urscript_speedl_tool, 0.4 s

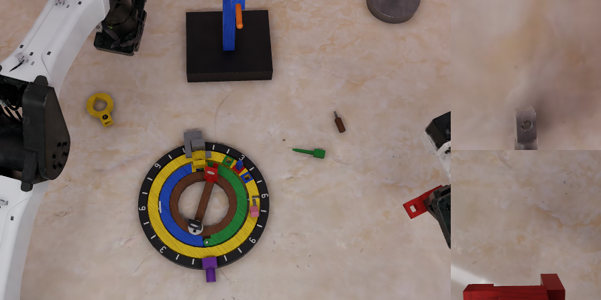R 281 673 209, -18 91 38, 90 0 43, 25. L -169 811 549, 0 97 23, 20 -23 95, 17. Camera 845, 0 92 39, 100 0 0

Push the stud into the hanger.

speedl(in_tool([0.000, 0.000, 0.000, 0.00, 0.00, 0.00]), a=5) # right
rq_move(215) # right
speedl(in_tool([0.002, -0.021, -0.015, -0.01, 0.00, 0.00]), a=5) # left
rq_move(249) # left
